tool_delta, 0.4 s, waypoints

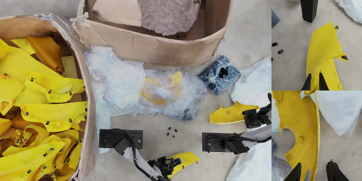R 636 1348 58, -1 100 0, 20 0 -98, 49. L 217 1379 -185, 72 67 19, 37 -13 -92, 11. Camera 1504, 0 99 17, 100 0 0

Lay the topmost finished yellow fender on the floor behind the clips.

R499500500500500500501 L485492506503499502489
